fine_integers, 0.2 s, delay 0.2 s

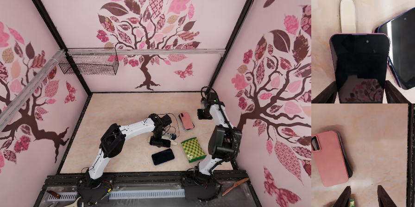R 367 -394 129, 31 -6 -95, -7 -100 4, 39. L 229 -84 49, -7 -15 -99, -98 20 4, 70. Camera -127 -41 893, 64 -2 -77, -3 -100 0
36720,-39438,12873,30503,-898,4915,3864,22888,-8380,4855,18959,-23094,1019,6979

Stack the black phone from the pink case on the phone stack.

32258,-43258,12397,30365,-2124,4258,3900,24102,-9984,6179,18739,-22732,2116,6328
